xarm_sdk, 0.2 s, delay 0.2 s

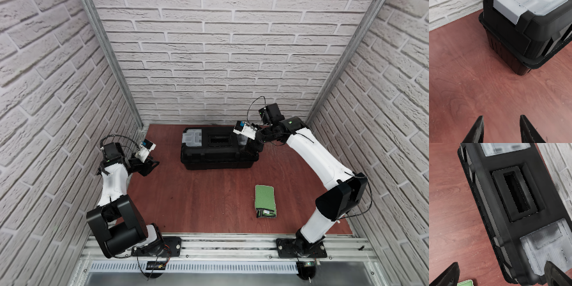R 370 -69 276, 34 51 -79, 93 -32 19, 89. L 327 353 184, 63 -44 -64, -57 -82 0, 39. Camera -129 75 878, 64 -1 -77, 0 -100 2
right.set_servo_cartesian([369.9, -69.5, 276.4, 166.2, -35.7, 79.4])
right.set_gripper_position(803)
left.set_servo_cartesian([326.7, 353.0, 183.6, 180.0, -50.3, -35.0])
left.set_gripper_position(353)

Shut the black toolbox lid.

right.set_servo_cartesian([355.4, -65.6, 281.6, 170.3, -38.0, 77.3])
right.set_gripper_position(808)
left.set_servo_cartesian([326.7, 352.9, 183.7, 180.0, -50.2, -35.0])
left.set_gripper_position(359)
